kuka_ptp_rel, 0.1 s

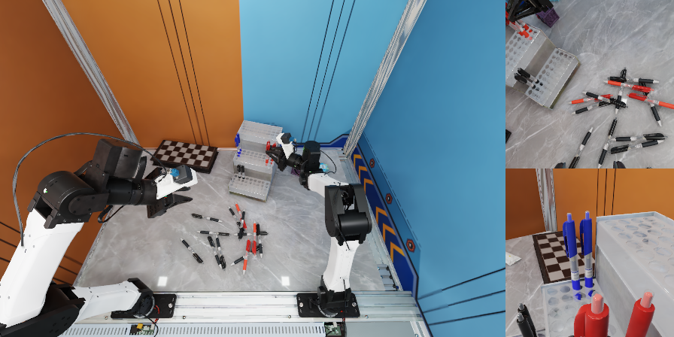R joints 5 113 73 34 -50 -6, 515 -128 229, 56 82 -8, 83 -56 1, 15. L joints -34 69 107 -80 18 40, 189 114 404, 39 -63 -68, -92 -25 -29, 28. Camera -126 -55 878, 65 0 -76, 0 -100 0

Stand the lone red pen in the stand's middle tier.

R: PTP_REL {A1 0.01, A2 -0.01, A3 -0.42, A4 0.73, A5 0.30, A6 0.15}
R: GRIP(0.0)
L: GRIP(28.2)
